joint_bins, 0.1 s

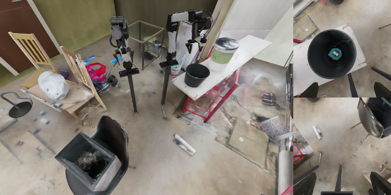R joints -14 76 99 -85 -7 -11, 269 -274 321, 49 0 -87, -1 -100 -1, 92. L joints 16 79 97 -83 9 18, 280 283 302, 45 -3 -89, -7 -100 0, 87. Camera 981 -344 810, -59 18 -79, 31 95 -1

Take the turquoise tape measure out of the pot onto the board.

128 128 128 128 128 128 255 133 140 130 129 134 153 240
